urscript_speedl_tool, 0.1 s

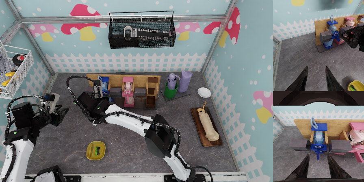R -188 676 492, -4 48 88, 100 1 4, 48. L -364 671 410, 37 47 80, 91 0 -41, 43. Camera 882, 0 79 61, 100 0 0

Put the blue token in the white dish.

speedl(in_tool([-0.007, 0.003, 0.013, 0.00, 0.00, 0.00]), a=5) # right
rq_move(126) # right
speedl(in_tool([0.000, 0.000, 0.000, 0.00, 0.00, 0.00]), a=5) # left
rq_move(142) # left
